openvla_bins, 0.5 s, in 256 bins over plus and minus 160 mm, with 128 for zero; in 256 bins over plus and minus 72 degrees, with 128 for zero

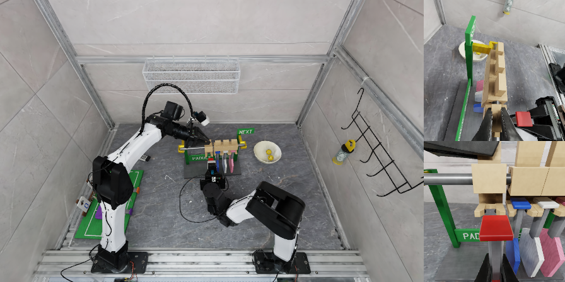R -3 121 874, -8 -69 72, 100 -7 4, 12. L -20 1 836, 89 31 34, 8 62 -78, 10. Camera 890, 0 -64 -77

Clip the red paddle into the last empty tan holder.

124 120 134 128 128 128 0 128 130 126 137 127 129 0
